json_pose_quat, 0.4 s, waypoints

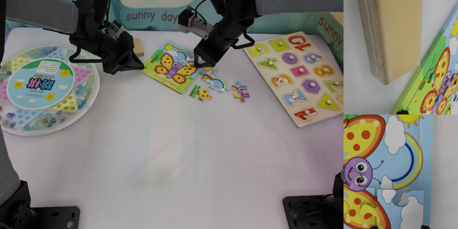R 412 -76 28, 22 31 -92, 81 -59 0, 39. L 403 96 17, 14 -66 -73, 14 -72 68, 0. Camera -61 44 533, 50 -5 -86, -5 -100 3
{"right": {"position": [0.412, -0.076, 0.028], "rotation": [0.089, -0.873, -0.446, -0.173], "gripper": 0.039}, "left": {"position": [0.403, 0.096, 0.017], "rotation": [0.362, 0.927, 0.090, 0.042], "gripper": 0.000}}

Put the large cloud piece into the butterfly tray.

{"right": {"position": [0.409, -0.074, 0.023], "rotation": [0.090, -0.873, -0.449, -0.170], "gripper": 0.036}, "left": {"position": [0.401, 0.100, 0.013], "rotation": [0.352, 0.930, 0.100, 0.038]}}
